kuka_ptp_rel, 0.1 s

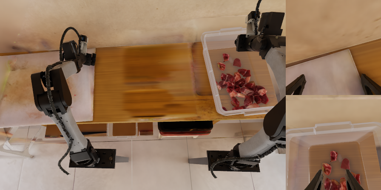R joints -6 104 89 -36 -4 -5, 487 -350 185, 62 1 -78, 1 -100 0, 39. L joints 12 127 78 4 7 23, 547 405 23, 72 2 -70, -16 -97 -20, 93. Camera -6 22 872, 34 7 -94, 2 -100 -7

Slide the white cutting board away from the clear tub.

R: GRIP(39.2)
L: PTP_REL {A1 0.88, A2 0.24, A3 0.63, A4 -0.47, A5 0.65, A6 0.43}
L: GRIP(92.8)
